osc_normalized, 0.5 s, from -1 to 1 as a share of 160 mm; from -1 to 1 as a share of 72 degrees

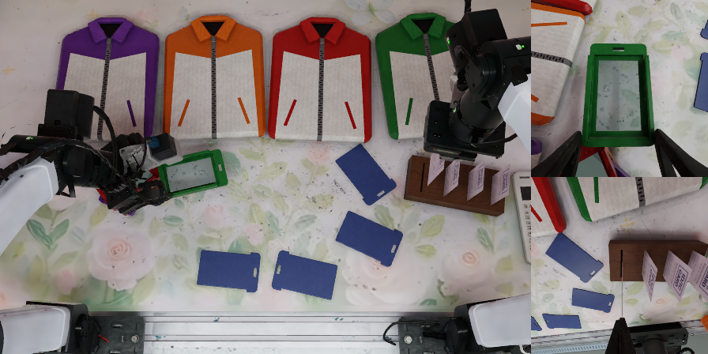R 269 -263 152, -3 0 -100, -20 -98 1, 0. L 255 184 72, 14 -61 -78, -97 -25 3, 66. Camera 1 -2 872, 30 1 -95, 0 -100 -1

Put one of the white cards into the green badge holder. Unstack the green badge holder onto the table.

[0.002, 0.000, 0.001, 0.000, 0.000, 0.000, 1.00, 0.111, -0.290, -0.064, -0.004, -0.005, -0.272, -0.21]
